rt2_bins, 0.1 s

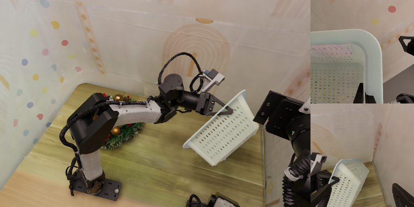R 160 -271 490, 86 -21 -46, -24 -97 -1, 94. L 242 -187 338, -23 -96 15, -55 25 80, 3. Camera -121 -42 801, 59 14 -80, 23 -97 0

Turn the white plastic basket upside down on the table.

0 128 128 128 128 128 128 0 134 127 127 124 140 134 255
